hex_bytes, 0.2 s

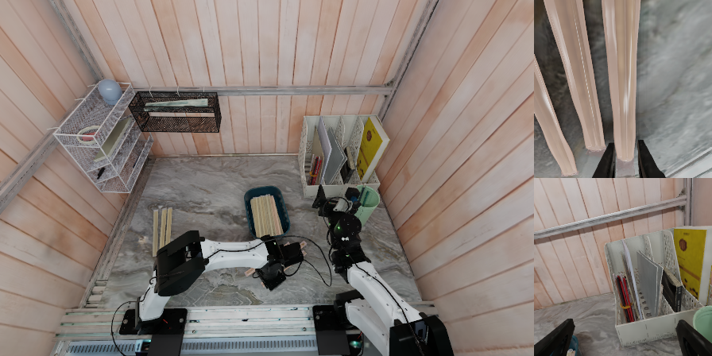R 224 626 459, 6 -4 100, 98 22 -5, 91. L 7 867 244, -1 100 -1, 59 0 -81, 20. Camera 885, 0 77 63, 100 0 0

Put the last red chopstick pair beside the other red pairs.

8008008008008008000007FB8047E47FC7FA804C5A
